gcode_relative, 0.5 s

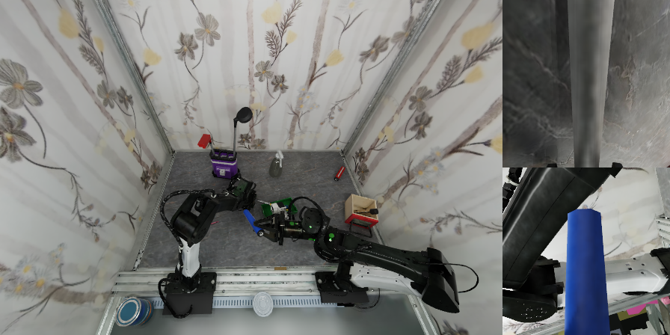R 127 42 285, 14 99 -9, -30 -5 -95, 24. L 375 42 27, 44 -44 -78, 77 -26 58, 29. Camera -112 73 897, 63 -2 -78, -1 -100 1

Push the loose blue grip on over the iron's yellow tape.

T1 G91 G1 X0.0 Y0.0 Z0.0 A0.0 B0.0 C0.0 S0.0
T2 G91 G1 X1.2 Y-0.7 Z0.5 A-0.2 B-0.2 C0.2 S0.0
